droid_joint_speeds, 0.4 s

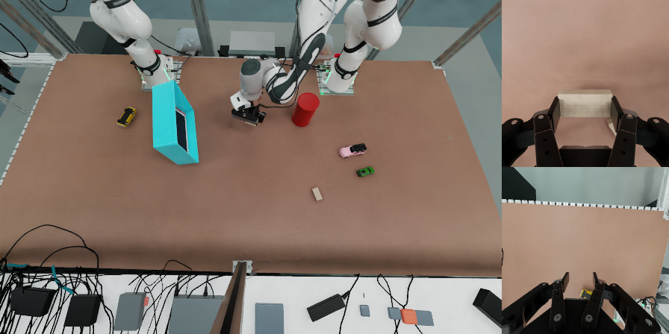R joints -20 -11 -31 -124 -5 115 40, 309 -921 301, 0 0 -100, -100 -2 0, 55. L joints -51 25 -8 -120 6 144 -43, 295 27 54, 1 0 -100, -36 -93 -1, 59. Camera 840 28 931, -32 0 -95, -2 100 1

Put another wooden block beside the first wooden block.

[0.00, 0.00, 0.00, 0.00, 0.00, 0.00, 0.00, 0.39, 0.11, 0.05, -0.12, 0.08, 0.08, -0.04, 0.64, 0.79]
